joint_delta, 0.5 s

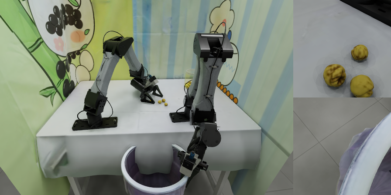R joints 168 105 18 38 21 18, -295 -104 -45, -53 48 -70, 64 77 5, 18. L joints -36 130 73 -49 68 106, 182 -95 12, -63 -69 -36, -74 67 1, 92. Camera -584 57 457, 87 -10 -49, -12 -99 0

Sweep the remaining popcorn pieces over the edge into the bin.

R500500500500500500482 L431533559468510502501
